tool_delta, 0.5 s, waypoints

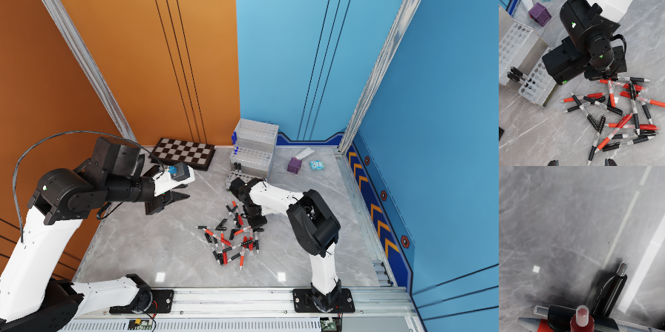R 27 831 398, 9 100 2, 35 -1 -94, 10. L -171 474 314, 63 68 39, 26 29 -92, 28. Camera 878, 0 76 65, 100 0 0

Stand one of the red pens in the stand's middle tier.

R509503494501503500490 L500500500500500500501
